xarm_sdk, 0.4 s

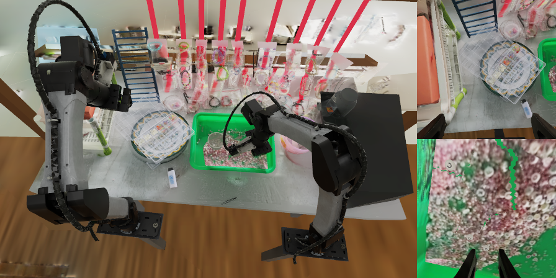R 309 -102 25, 1 0 -100, 91 42 1, 26. L 283 356 302, 46 0 -89, -2 -100 -2, 93. Camera -125 49 871, 48 3 -87, 10 -99 2
right.set_servo_cartesian([309.0, -101.9, 24.9, 179.4, 0.0, 115.1])
right.set_gripper_position(240)
left.set_servo_cartesian([282.7, 356.1, 301.9, -179.0, -27.4, -1.7])
left.set_gripper_position(850)

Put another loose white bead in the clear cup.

right.set_servo_cartesian([308.8, -103.6, 6.2, 180.5, 0.0, 115.1])
right.set_gripper_position(248)
